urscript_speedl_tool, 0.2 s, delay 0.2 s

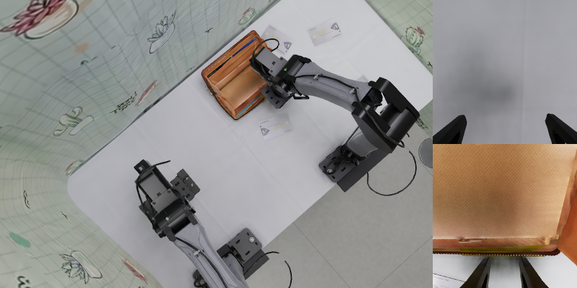R 169 1266 257, 0 100 3, 73 -2 68, 35. L -127 1162 -20, -17 97 19, 76 0 65, 91. Camera 1280, 0 100 9, 100 0 0

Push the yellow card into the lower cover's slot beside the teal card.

speedl(in_tool([0.020, 0.001, 0.001, 0.00, 0.00, 0.00]), a=5) # right
rq_move(160) # right
speedl(in_tool([0.000, 0.000, 0.000, 0.00, 0.00, 0.00]), a=5) # left
rq_move(1) # left
